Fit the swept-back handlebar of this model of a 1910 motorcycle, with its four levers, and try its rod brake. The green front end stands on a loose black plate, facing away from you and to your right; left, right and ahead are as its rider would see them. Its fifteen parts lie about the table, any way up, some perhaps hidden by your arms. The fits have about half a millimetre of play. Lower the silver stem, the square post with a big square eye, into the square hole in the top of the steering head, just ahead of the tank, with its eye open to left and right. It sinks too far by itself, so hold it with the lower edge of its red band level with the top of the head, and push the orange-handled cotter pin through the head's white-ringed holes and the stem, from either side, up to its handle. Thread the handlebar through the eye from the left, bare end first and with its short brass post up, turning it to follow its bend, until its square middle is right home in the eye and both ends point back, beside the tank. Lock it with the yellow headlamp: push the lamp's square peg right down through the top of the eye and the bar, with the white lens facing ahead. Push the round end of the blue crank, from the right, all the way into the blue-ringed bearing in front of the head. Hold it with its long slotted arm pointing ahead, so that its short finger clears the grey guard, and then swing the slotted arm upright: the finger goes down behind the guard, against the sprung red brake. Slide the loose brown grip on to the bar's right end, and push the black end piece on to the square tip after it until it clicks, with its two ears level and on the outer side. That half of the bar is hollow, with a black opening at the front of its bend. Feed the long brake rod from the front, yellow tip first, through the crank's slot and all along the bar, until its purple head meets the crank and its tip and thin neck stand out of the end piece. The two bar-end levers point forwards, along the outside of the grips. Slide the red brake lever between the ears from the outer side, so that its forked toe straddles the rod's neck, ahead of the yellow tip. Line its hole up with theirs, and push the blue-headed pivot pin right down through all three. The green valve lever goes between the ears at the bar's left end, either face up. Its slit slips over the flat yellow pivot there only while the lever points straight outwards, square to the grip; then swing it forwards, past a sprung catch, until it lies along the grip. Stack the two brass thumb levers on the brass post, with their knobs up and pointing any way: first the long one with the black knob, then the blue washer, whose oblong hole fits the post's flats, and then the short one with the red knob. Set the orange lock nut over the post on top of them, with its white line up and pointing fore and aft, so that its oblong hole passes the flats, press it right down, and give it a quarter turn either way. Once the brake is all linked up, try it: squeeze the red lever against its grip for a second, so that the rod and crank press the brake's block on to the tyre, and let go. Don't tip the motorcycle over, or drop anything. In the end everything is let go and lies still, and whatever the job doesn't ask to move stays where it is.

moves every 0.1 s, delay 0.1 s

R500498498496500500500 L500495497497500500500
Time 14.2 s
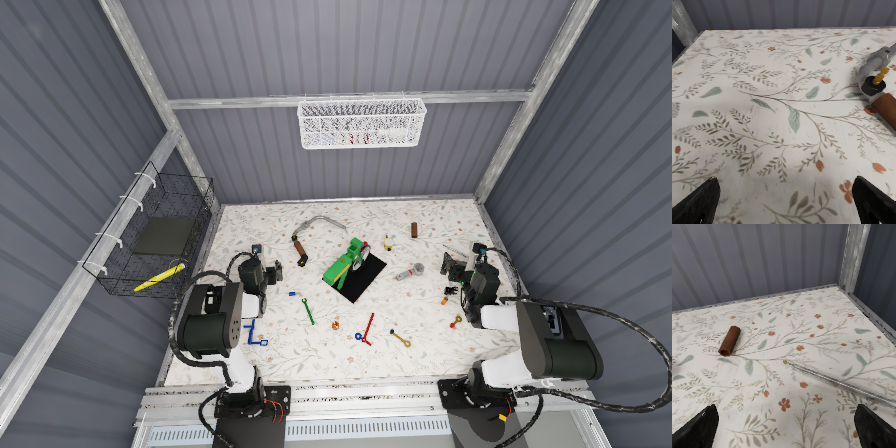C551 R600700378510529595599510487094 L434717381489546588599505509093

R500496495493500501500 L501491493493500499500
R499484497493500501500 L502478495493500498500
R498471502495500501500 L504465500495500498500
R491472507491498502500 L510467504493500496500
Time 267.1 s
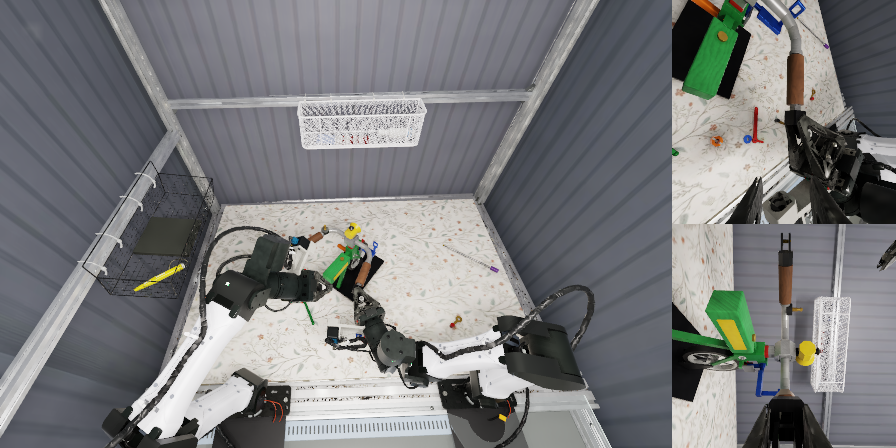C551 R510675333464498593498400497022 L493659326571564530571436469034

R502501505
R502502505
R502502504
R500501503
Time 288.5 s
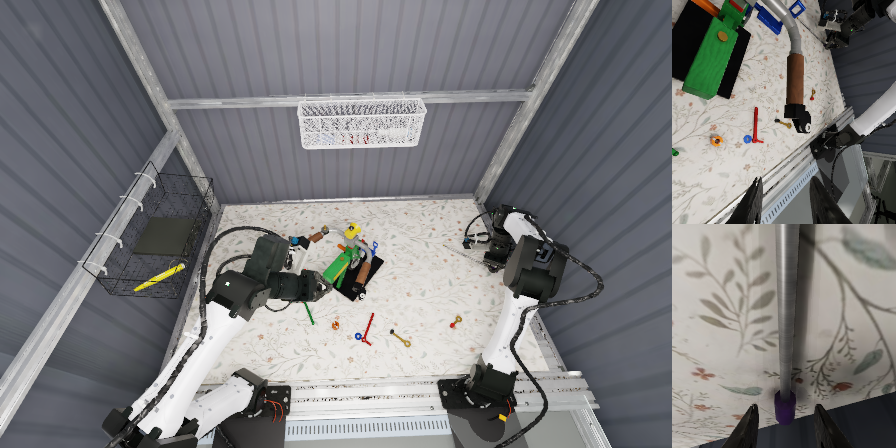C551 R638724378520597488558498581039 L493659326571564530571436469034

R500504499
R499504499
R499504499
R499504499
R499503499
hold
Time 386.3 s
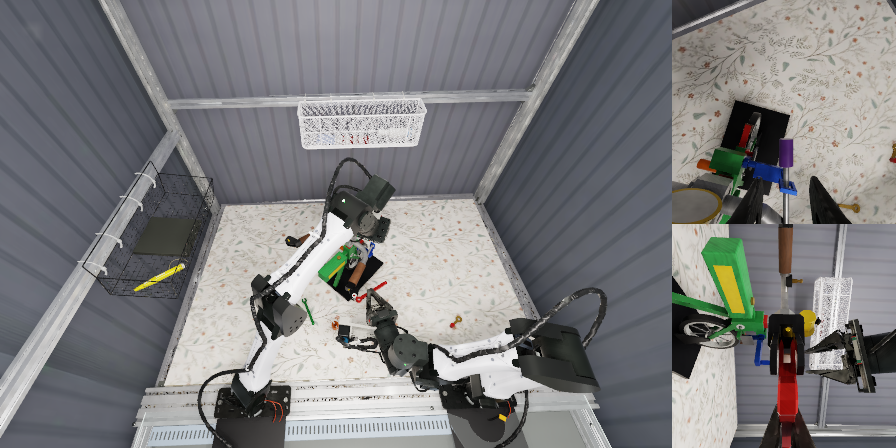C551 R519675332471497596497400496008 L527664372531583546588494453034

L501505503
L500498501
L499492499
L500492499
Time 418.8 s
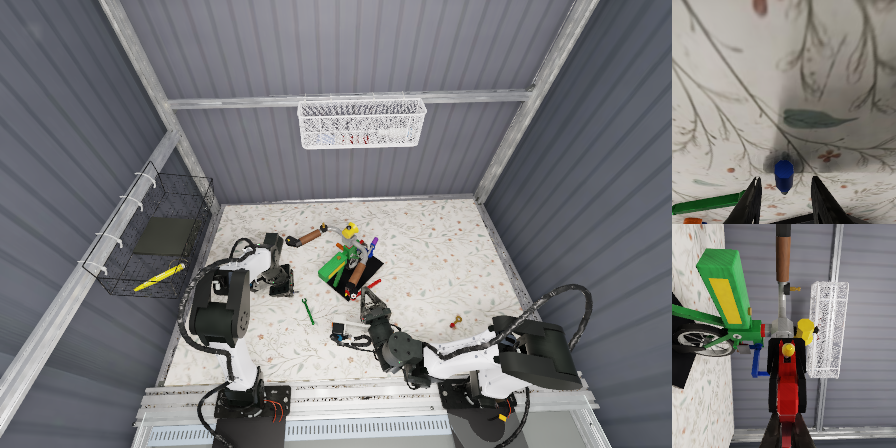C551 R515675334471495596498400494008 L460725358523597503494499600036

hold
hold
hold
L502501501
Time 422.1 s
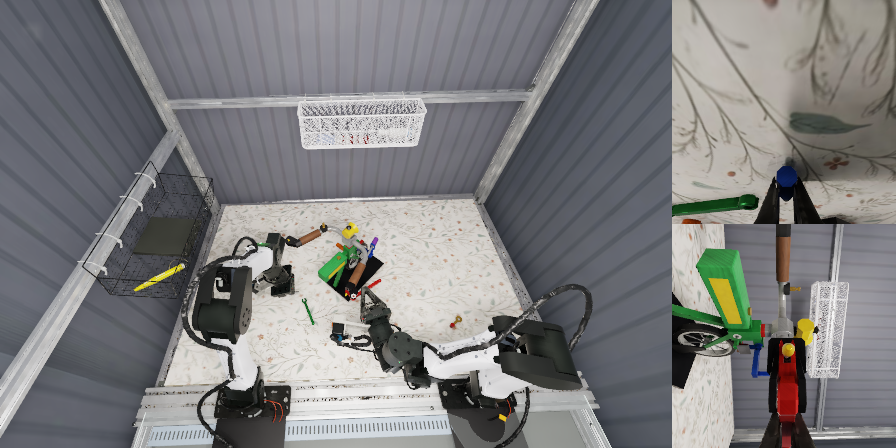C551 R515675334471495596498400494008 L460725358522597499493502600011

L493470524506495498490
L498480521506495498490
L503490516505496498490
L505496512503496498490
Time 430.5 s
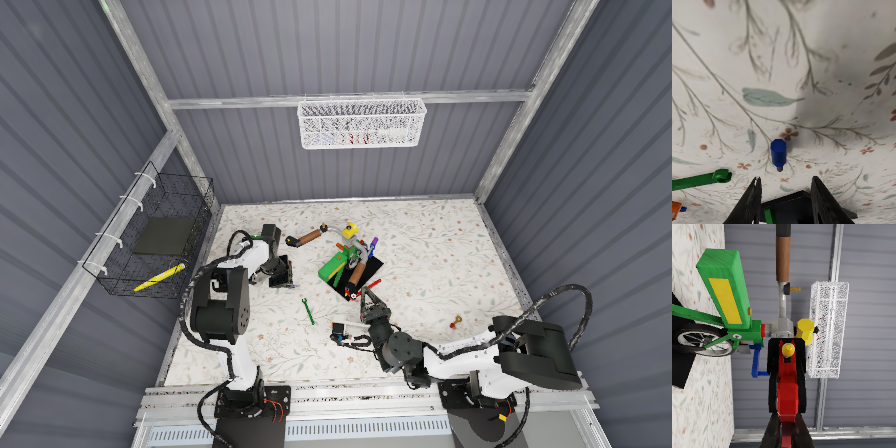C551 R515675334471495596498400494008 L459720365524597508488495599036

L503522494496499501500
L503521493495499501500
L502520494495499501500
L502518494495498501500
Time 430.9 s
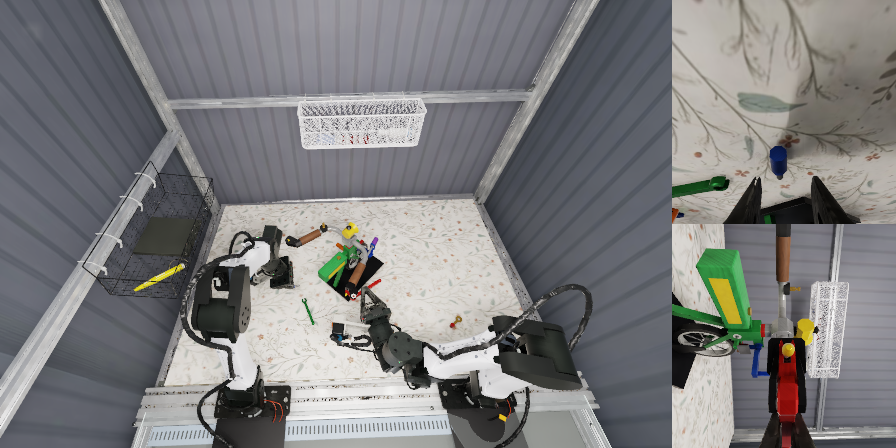C551 R515675334471495596498400494008 L460722365524597507489496599036

L502516494496499501500
L502515494497499501500
L502515494496499501500
L501513495496499501500
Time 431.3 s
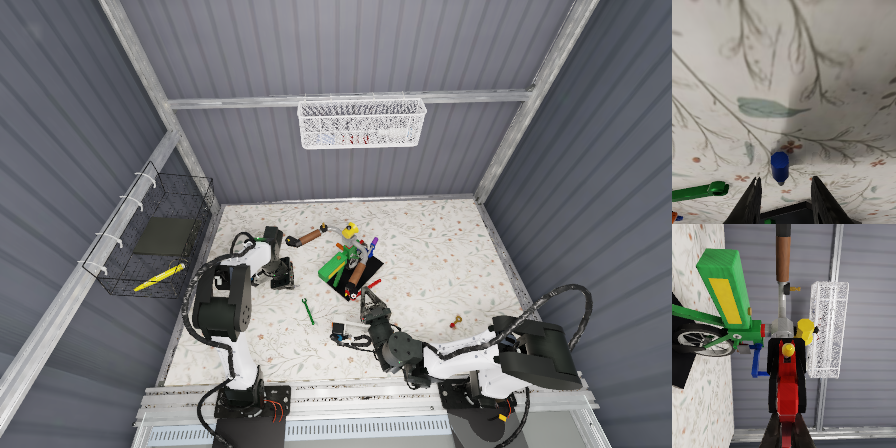C551 R515675334471495596498400494008 L460724364524597506489497599036

L500509497498499501500
L499503499
hold
hold
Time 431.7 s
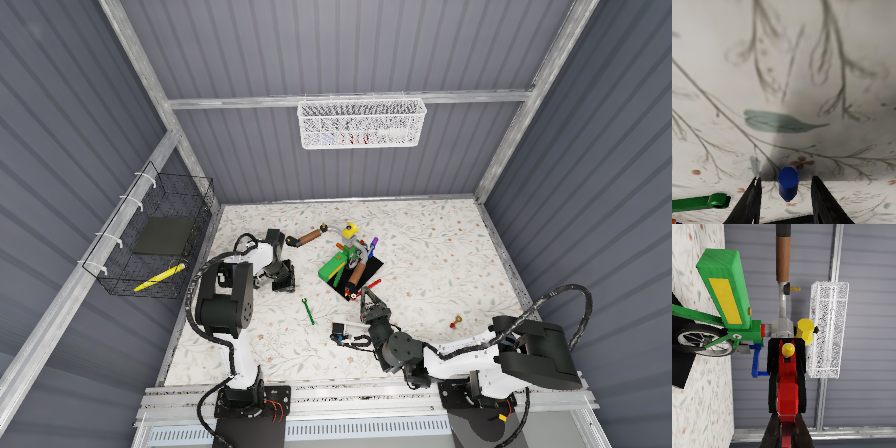C551 R515675334471495596498400494008 L460726364524597504488499599036

hold
hold
hold
hold
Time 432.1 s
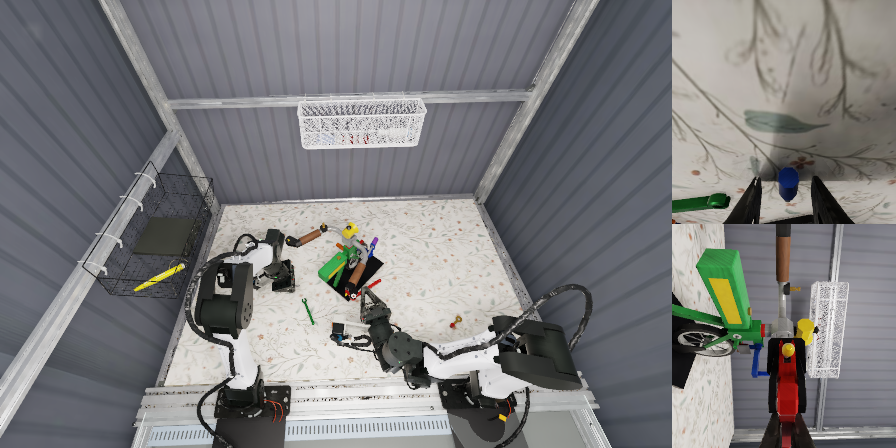C551 R515675334471495596498400494008 L460726364524597504488499599036

hold
L500501499499500501464
L500501499499500501464
L500501498499500501486
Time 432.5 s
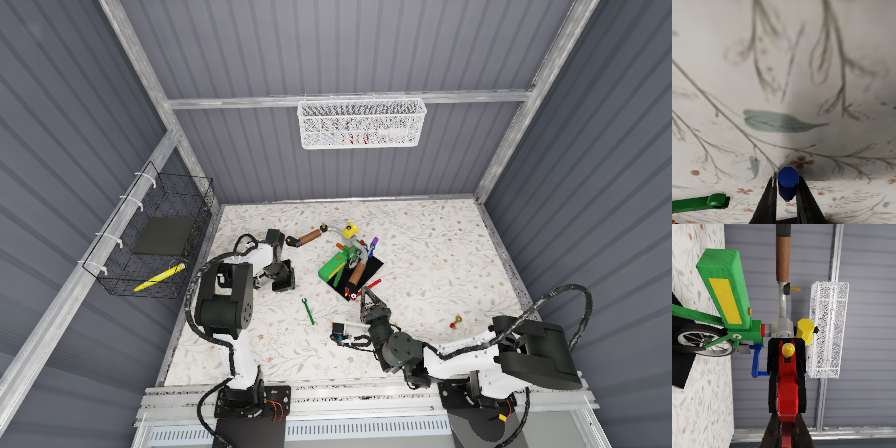C551 R515675334471495596498400494008 L461726364524597504488499599011

L500500499499500500490
L500500499499500500490
L500501499499500500490
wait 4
L496494495
L493489490498501500490
L490482487
L488476484499500500490
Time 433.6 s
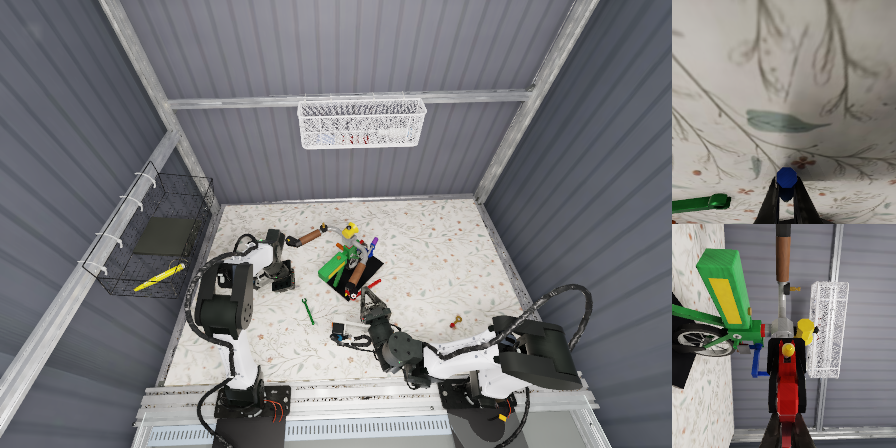C551 R515675334471495596498400494008 L460725362523597502488500599011

L491473493502499499490
L495471503504499498490
L502480511505500498490
L506487516505501498490
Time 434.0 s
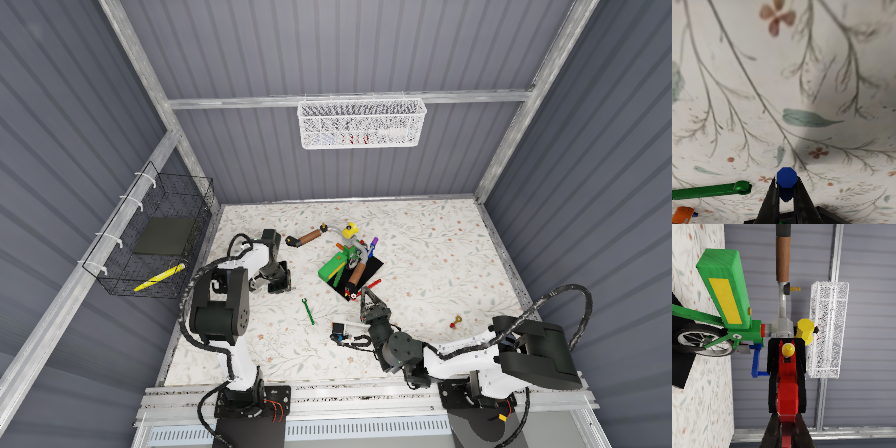C551 R515675334471495596498400494008 L458721360522598502486501599011

L508491518505501498490
L507494517504501498490
L507499513503501498490
L505501509502500498490
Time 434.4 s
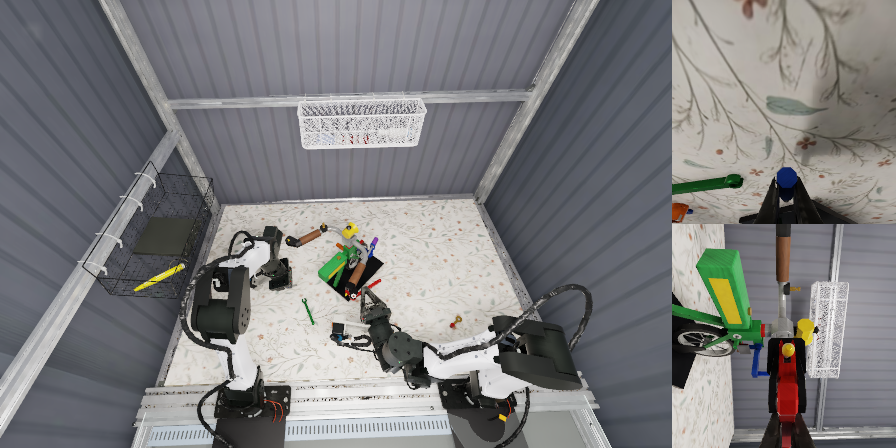C551 R515675334471495596498400494008 L459721362522598502487501599011

L504501508503500498490
L503502507502500498490
L503503506
L503502504
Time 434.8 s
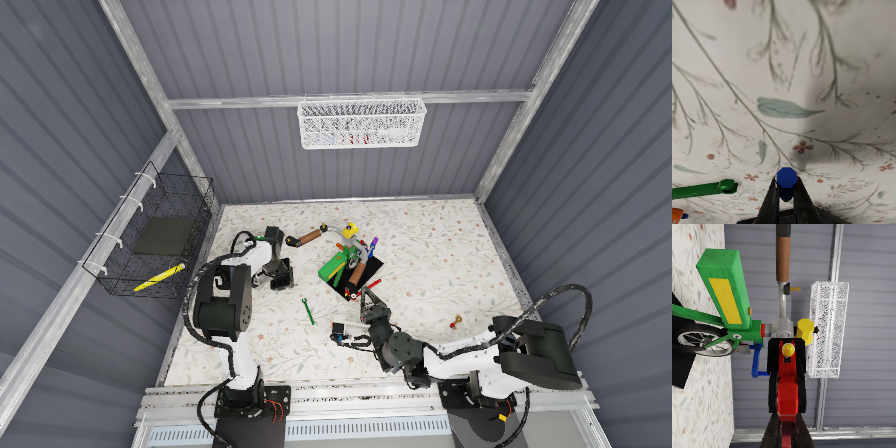C551 R515675334471495596498400494008 L459723363522598503487500599011

L502500504
L502498504
L502498503
L502498503
L502498503
L502498503
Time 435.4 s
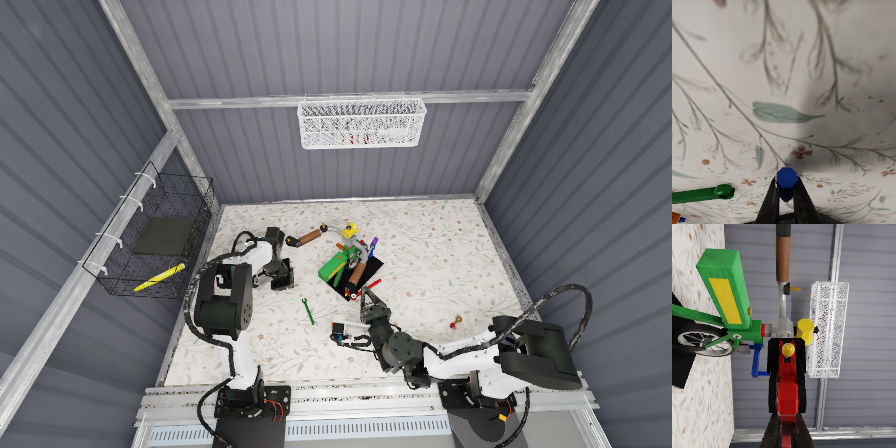C551 R515675334471495596498400494008 L460723363522597503488500599011

L502498502
L502498502
L502498501
L501498501
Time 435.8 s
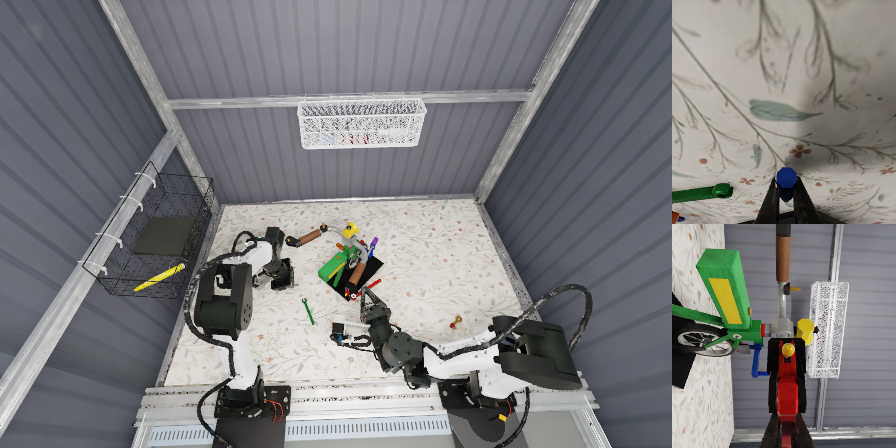C551 R515675334471495596498400494008 L460723364523597503488499599011

L501498501
hold
hold
hold
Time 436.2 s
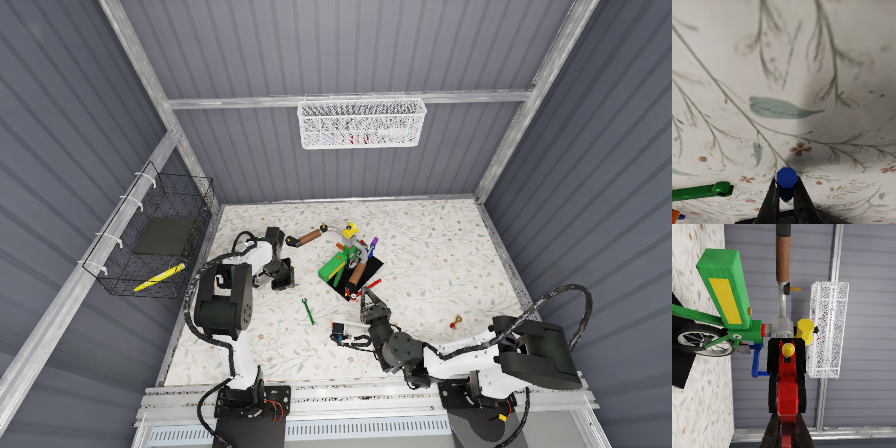C551 R515675334471495596498400494008 L460723364524597504488499599011

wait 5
L500501501
L500502501
L500504502
L500505502
L499507501
L499508500
L500508499
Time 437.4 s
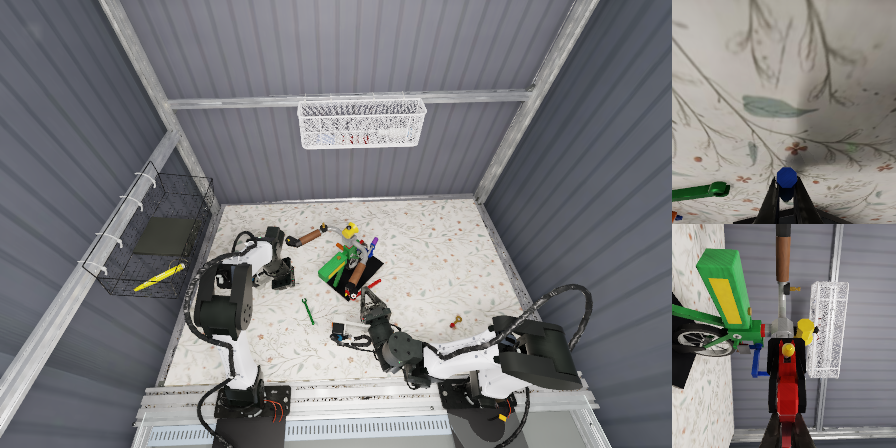C551 R515675334471495596498400494008 L460723365524597505488498599011

L500508497
L500507497
L499507496
L499507496
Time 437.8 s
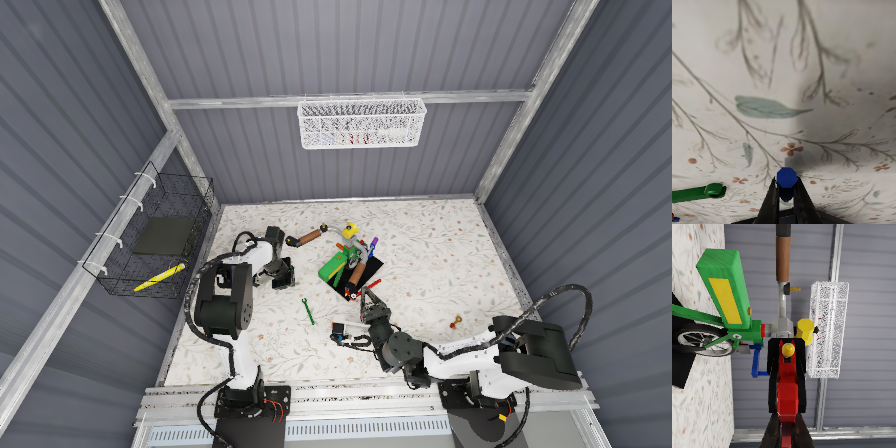C551 R515675334471495596498400494008 L460723365524597505488497599011

L499507496
L500507496
L500505496
L500503498
hold
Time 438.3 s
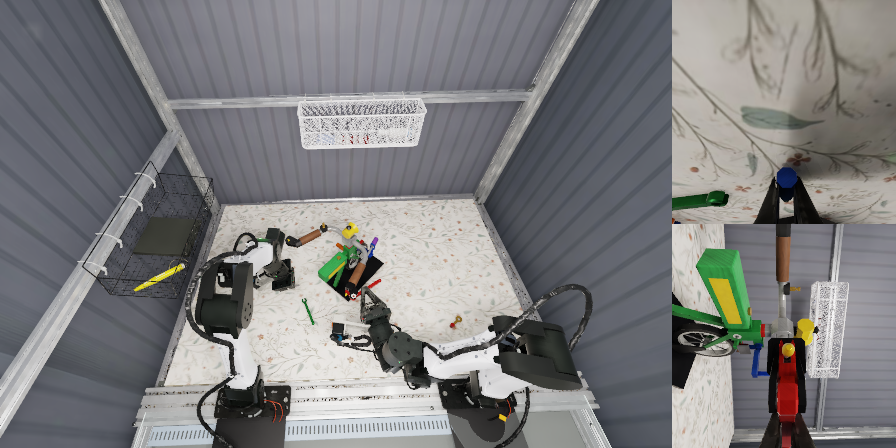C551 R515675334471495596498400494008 L460725364524597504488499599011

hold
hold
R500500500500500500540 L500500500500500500520
R500500500500500500540 L500500500500500500520
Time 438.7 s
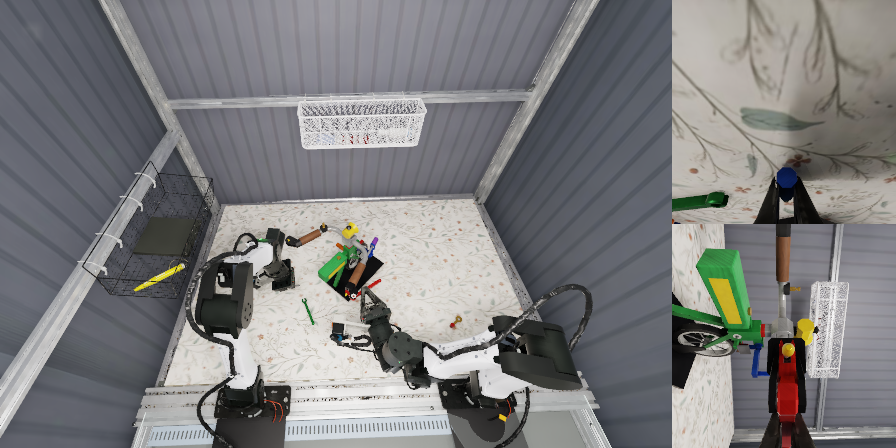C551 R515675334471495596498400494019 L460725364524597504488499599014

R500500500500500500537 L500500500500500500516
R500500500500500500512
R506500491500502500506 L498495497499500500500
R512500481500504500500 L496490495498500500500
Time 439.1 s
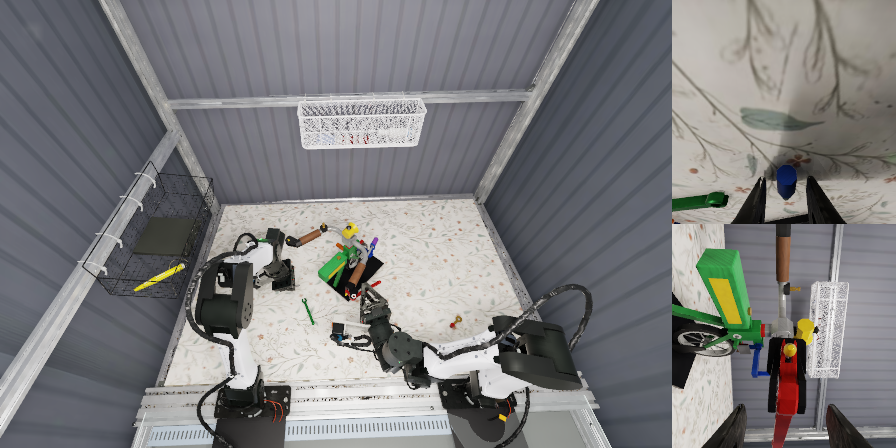C551 R515675334471495596498400494056 L460725364524597504488499599029

R515500473500503500500 L495483494
R515500472 L494477495498501500500
R513500482 L494475498
R510501488500503500500 L494472503503502500500
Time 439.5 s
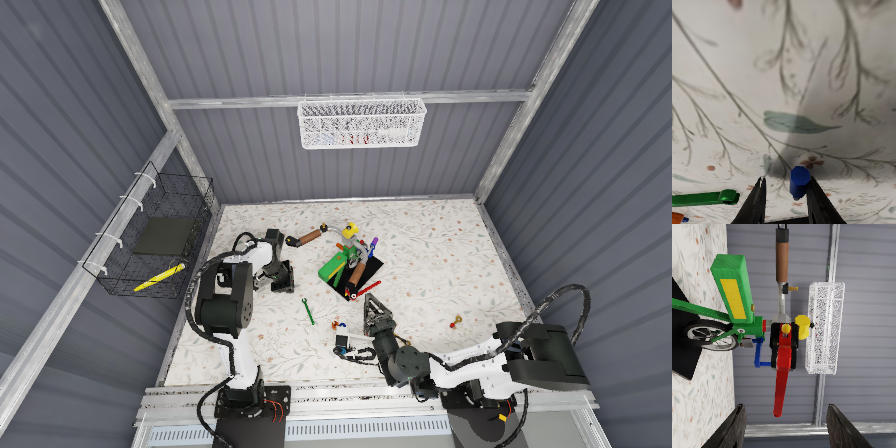C551 R518675325471494596498400494056 L459724362523597500487503599029

R508502492 L494472504505502500500
R506503492500500499500 L494472505505502500500
R504503492 L494473507505501500500
R504503493 L494475507505501500500
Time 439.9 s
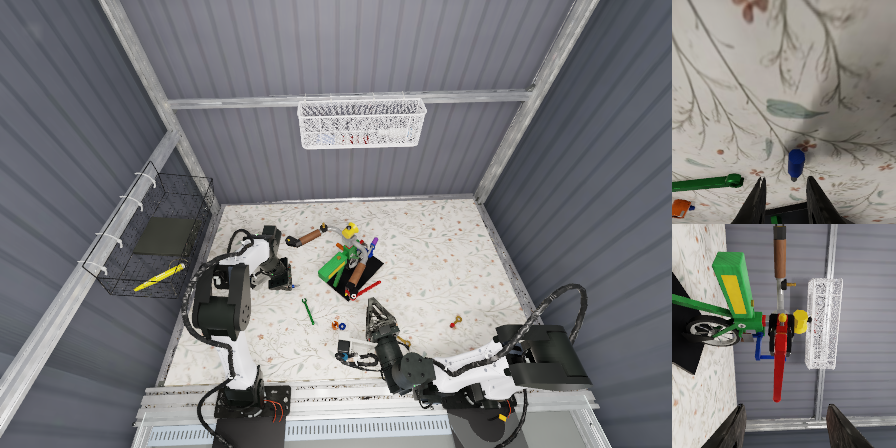C551 R519675323471494596499400494056 L458720362523597501487502599029

R503502494 L494477506505501500500
R503503496 L493482503504501500507
R503503497 L492485503504501500507
R503504498 L493487503504502500500
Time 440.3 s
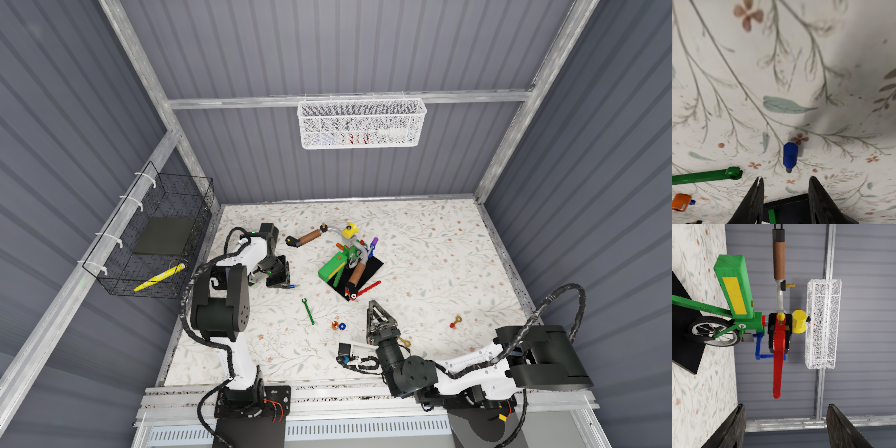C551 R519674322471494596500400494056 L457718363523597501486502599036

R503504499 L496487503504502500500
R503504499500500497500 L498487502504502500500
R502504499500500497500 L498487502504502500500
R502503499 L498487502504502500500
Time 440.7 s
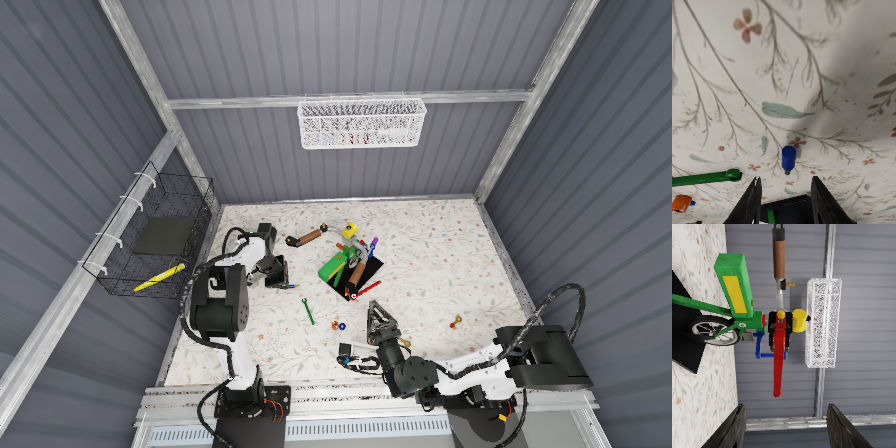C551 R519675322471494596500400494056 L456718363523597502486502599036

R501502499 L498487502504502500500
L499488502503501500500
L499493501
L499497501
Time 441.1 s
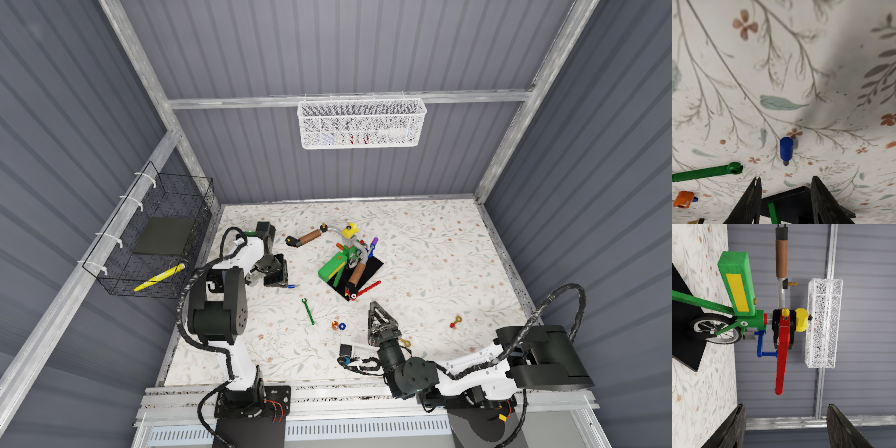C551 R520675322471494596498400494056 L456716363523597504487499599036

L499499502
L500498503
L500499503
hold
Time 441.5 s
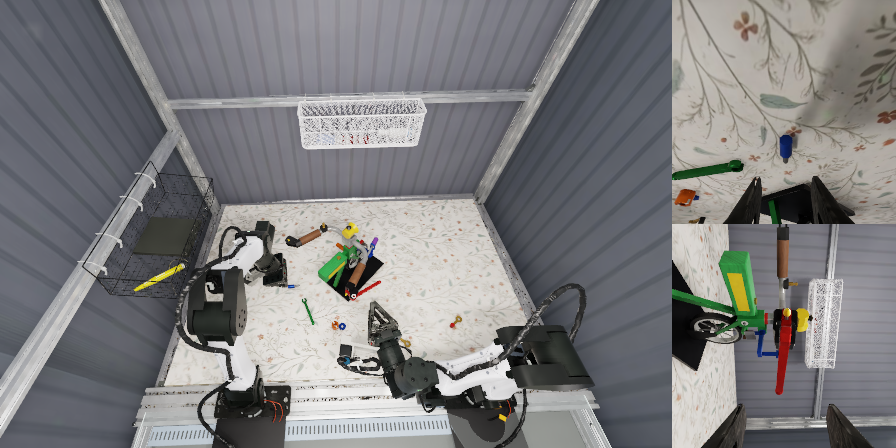C551 R520675322471495596498400494056 L455715364523597505488498599036

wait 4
L502507501
L504513503501500501500
L505519502
L505524499
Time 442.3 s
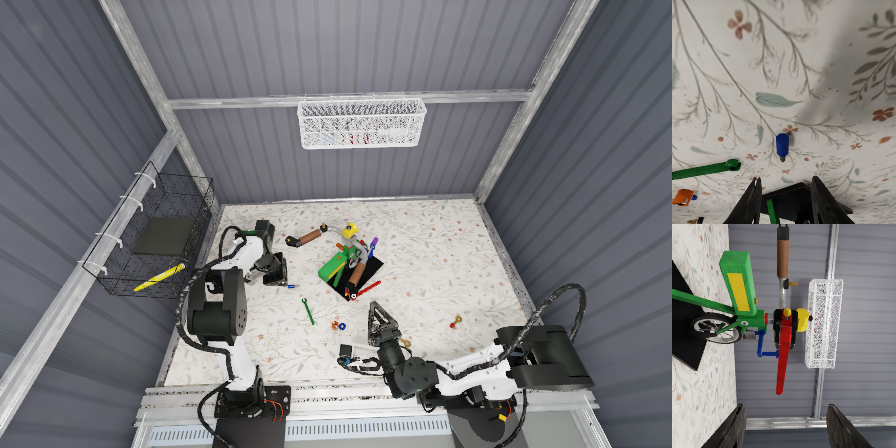C551 R520675322471495596498400494056 L455715365523597506488496599036

L504522497
L504522498
L504520499
L504521497497499501500
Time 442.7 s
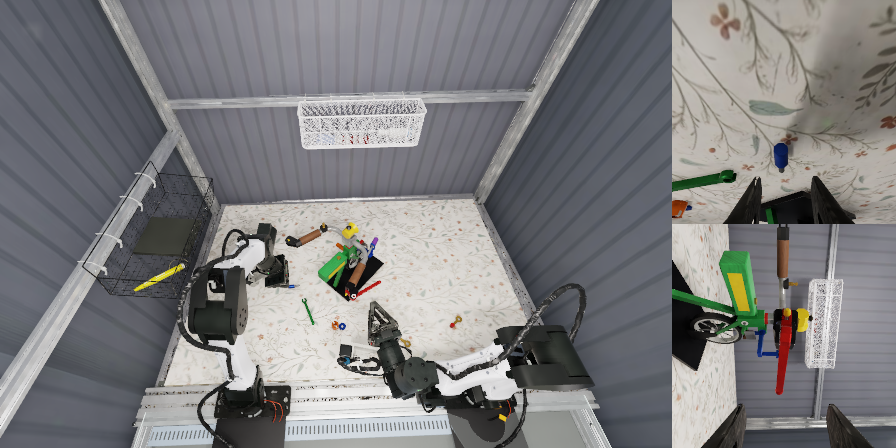C551 R520675322471495596498400494056 L456719365524597507488496599036

L504521496497499501500
L504521496497499501500
L503518495497499501500
L503517495497499501500
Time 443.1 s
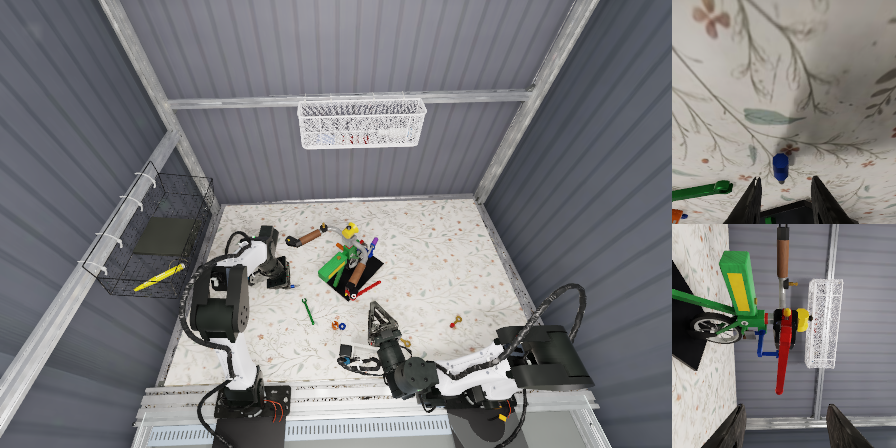C551 R520675322471495596498400494056 L457722364524597506489496599036

L503517495497499501500
L503516494496499501500
L502514494496499501500
L502513494497499501500
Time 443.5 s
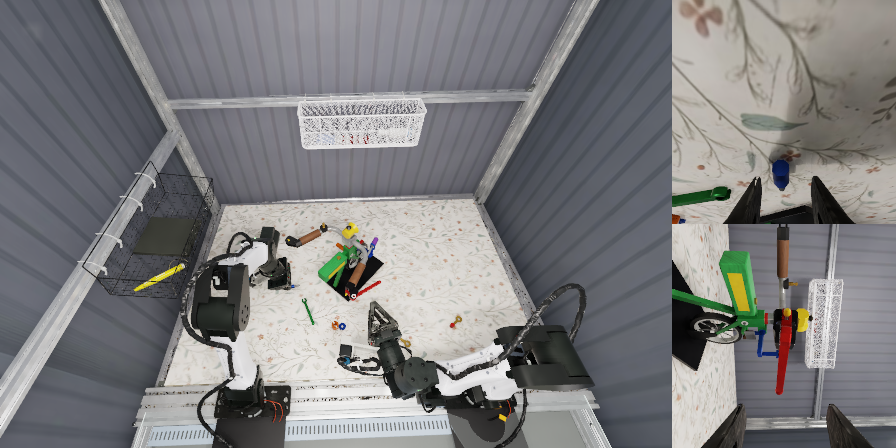C551 R520675322471495596498400494056 L458723364524597506489497599036

L502511495497499501500
L502511495497499501500
L501511495497499501500
L501510495497499501500
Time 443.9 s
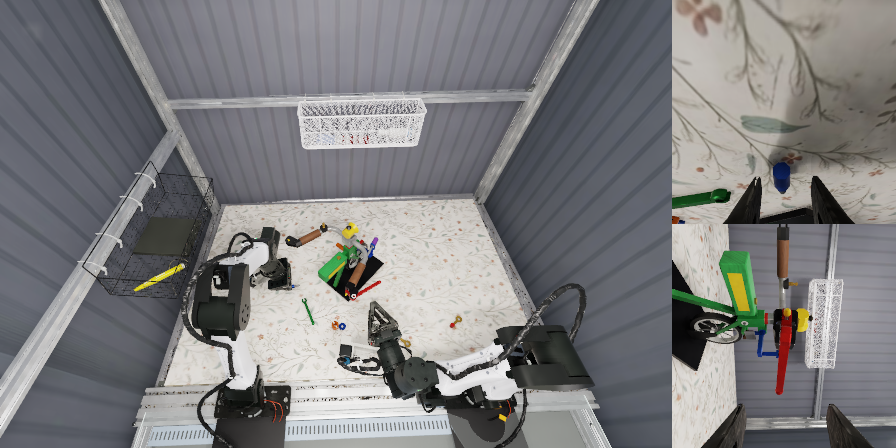C551 R520675322471495596498400494056 L458724364524597505489497599036

L500507496
L499503499
hold
hold
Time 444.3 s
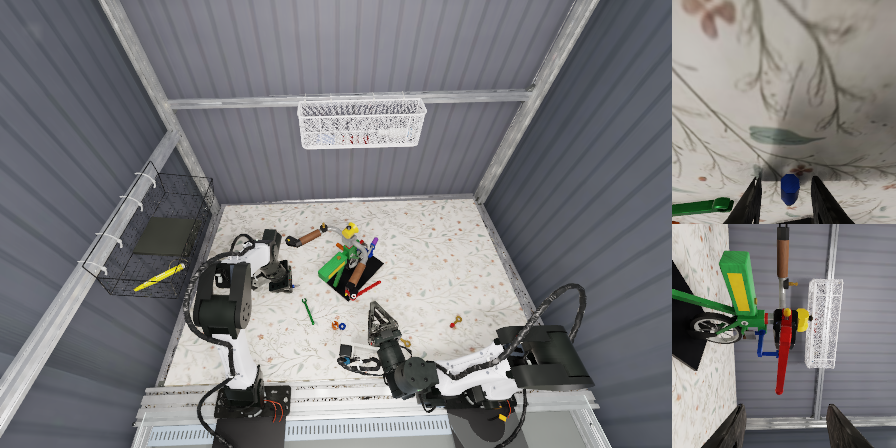C551 R520675322471495596498400494056 L458726363523597504488499599036

L499501500500500501464
L499501500500500501464
L499501499500500500486
L500501498499500500490
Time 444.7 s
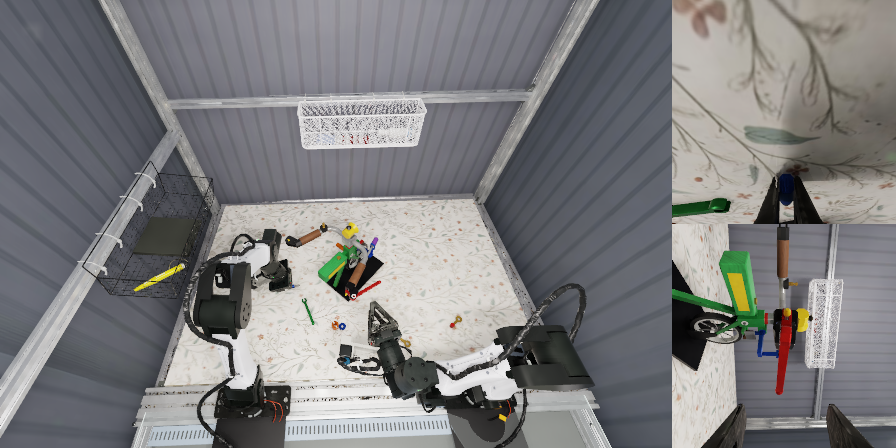C551 R520675322471495596498400494056 L458726364523597505488498599011

L500501498499500500490
L500501498499500500490
L500501498
L500501498
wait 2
L500492498500502500490
L500483497500503500490
L500474499503507500490
L500466501507511499490
L500462506514516499490
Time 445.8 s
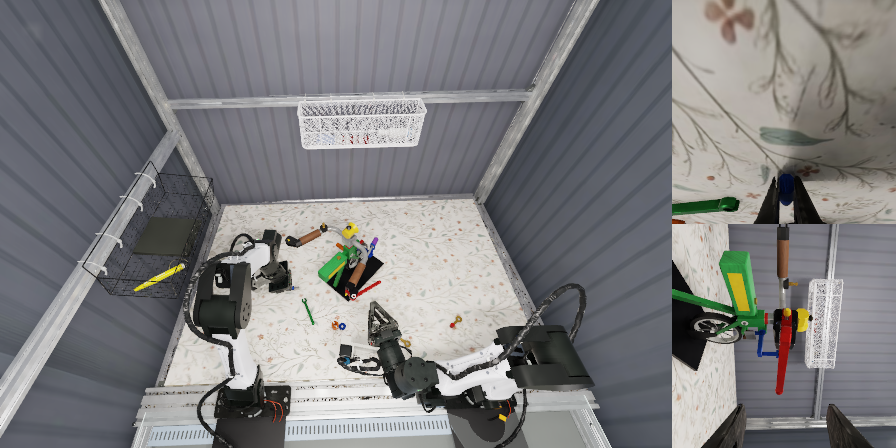C551 R520675322471495596498400494056 L458725361523597501491502600011

L499460509519519498490
L499462508521522498490
L499466504521524499490
L498469503521524499490
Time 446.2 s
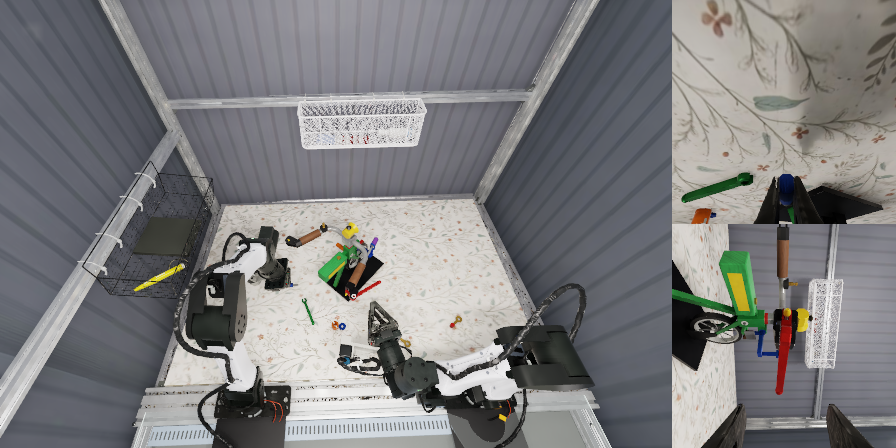C551 R520675322471495596498400494056 L458717360524597509509488599011

L499468505523525499490
L499468507525525499490
L500467507526525500490
L501467507526525501490
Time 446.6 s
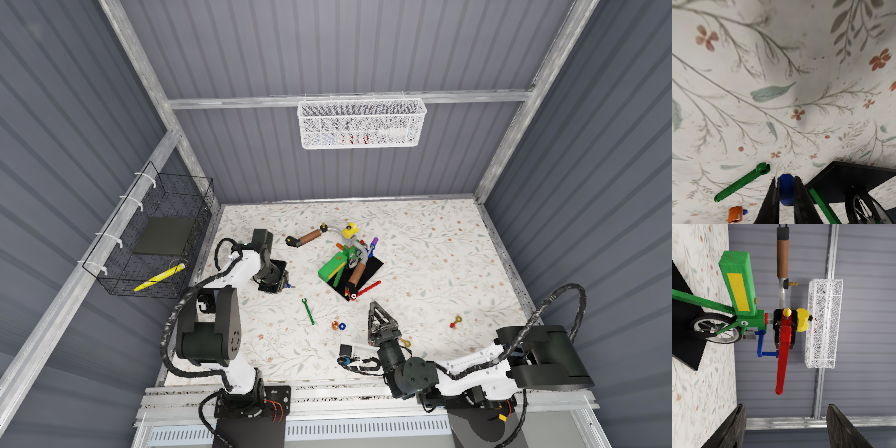C551 R520675322471495596498400494056 L457712357526595518529474592011

L502467508527525501490
L503467508527525501490
L504467507527525502490
L506466507528525502490
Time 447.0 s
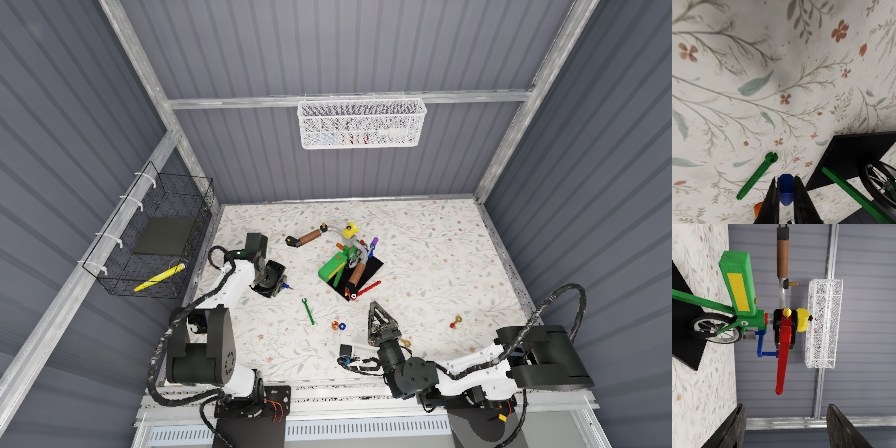C551 R520675322471495596498400494056 L458707355529591528548461578011

L507466507529525503490
L508466507529524503490
L508466507529524503490
L509465507530524504490
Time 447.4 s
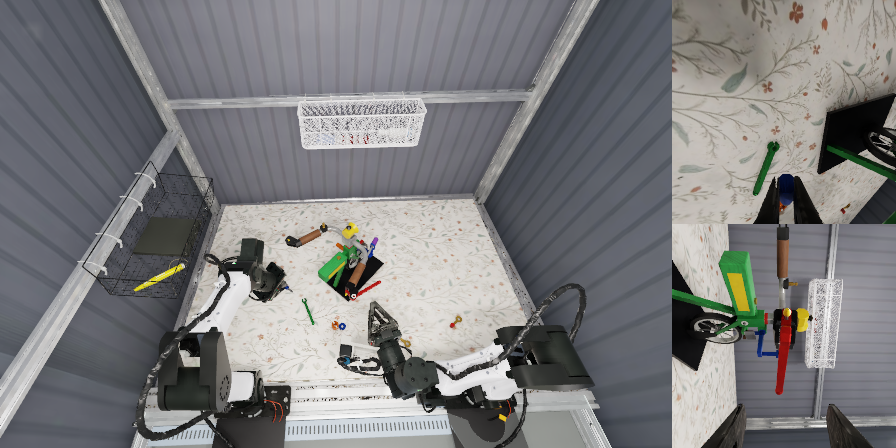C551 R520675322471495596498400494056 L459702352534587537564450558011

L509465507530524504490
L510465507531523505490
L511464507531523505490
L513462508532523505490
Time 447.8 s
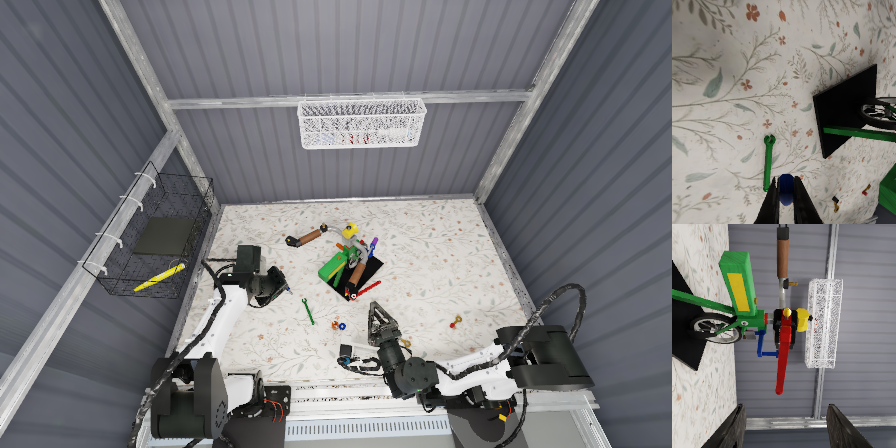C551 R520675322471495596498400494056 L461698348538581545576445535011

L515460509532523505490
L519457510533523504490
L522454510533523504490
L525451510534523503490
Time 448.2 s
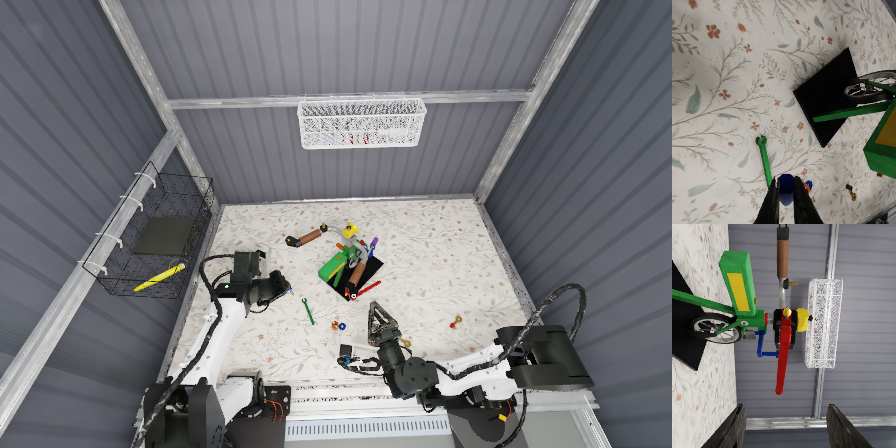C551 R520675322471495596498400494056 L464693347543573552582444510011

L526448509534523503490
L527447507535523503490
L528445506535522502490
L528444503535522502490
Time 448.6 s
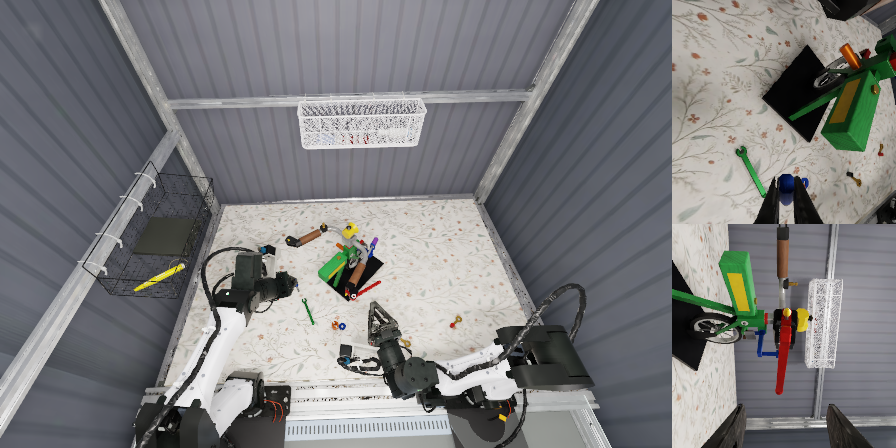C551 R520675322471495596498400494056 L471686346552564557584448483011

L527443501536522502490
L526442499536521502490
L526441497537521501490
L526441494538521501490
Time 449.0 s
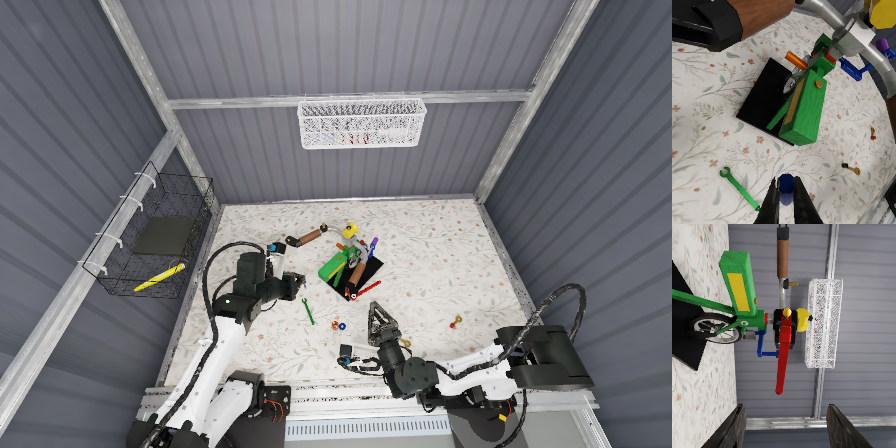C551 R520675322471495596498400494056 L478678344560553559580457458011

L526440491538520500490
L525440488538520500490
L525438487539520500490
L525439485539520499490
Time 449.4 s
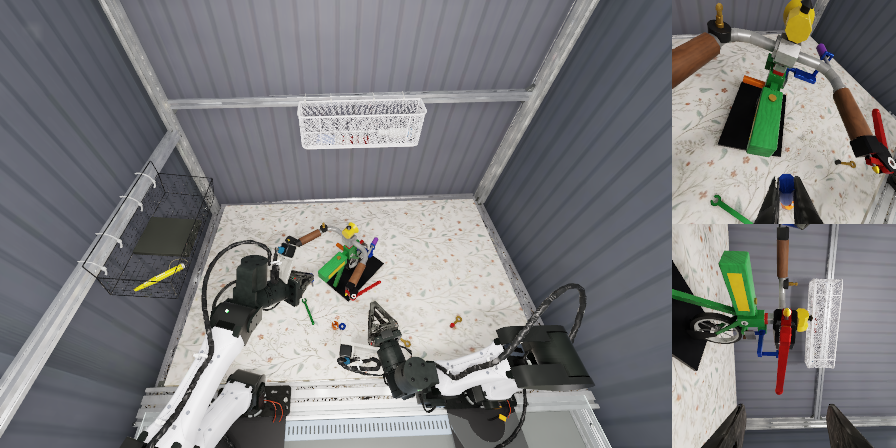C551 R520675322471495596498400494056 L484670339570541559571470436011

L527441482538521499490
L532446480536522498490
L536450479534524497490
L539457480530524497490
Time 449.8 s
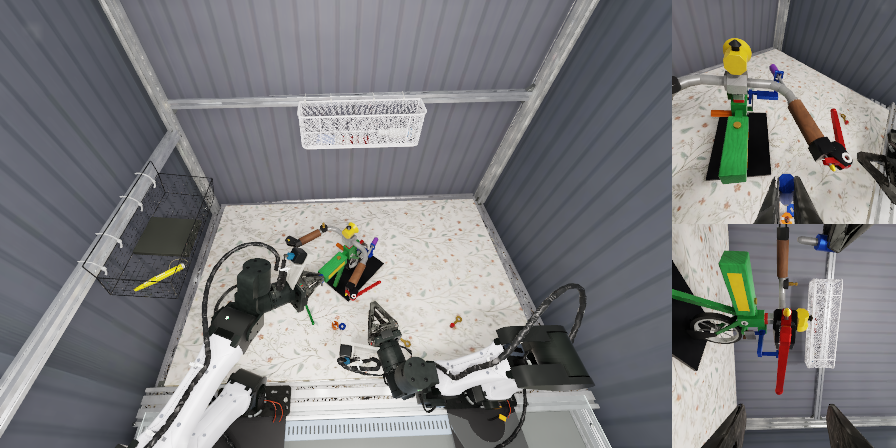C551 R520675322471495596498400494056 L493663334581531551556486419011

L539463481526523496490
L528466487522517495490
L525466489521515494490
L523463490521513493490
